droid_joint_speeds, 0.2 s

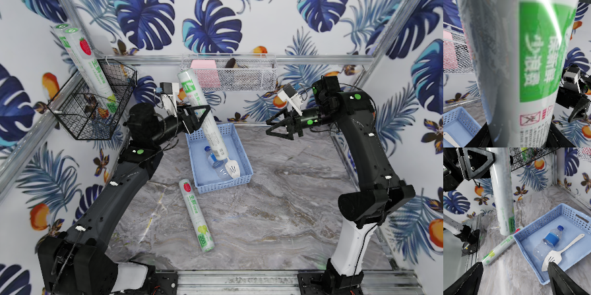R joints 9 116 138 -84 -63 -38, 389 -98 366, 7 92 -39, 91 -21 -35, 73. L joints -12 82 75 10 36 -30, 417 120 416, 67 -74 3, -66 -58 48, 48. Camera -56 61 808, 63 0 -78, 0 -100 0

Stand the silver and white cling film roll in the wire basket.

[0.00, 0.03, 0.08, -0.05, -0.01, -0.01, 0.22, 0.12, -0.07, 0.34, -0.50, -0.31, 0.24, 0.94]
